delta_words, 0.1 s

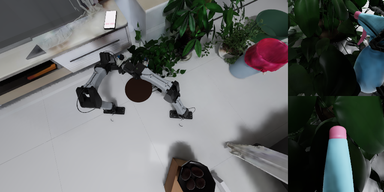R -22 698 402, 25 76 60, 92 2 -40, 32. L -154 679 442, 87 41 29, 32 -2 -95, 71. Camera 882, -4 97 26, 100 4 0

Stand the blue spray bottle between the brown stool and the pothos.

R right 13 up 10 away 9 tipaway 6 cw 1 tipright 5 close 32 L right 8 down 1 near 2 tipaway 1 cw 4 tipright 1 open 1
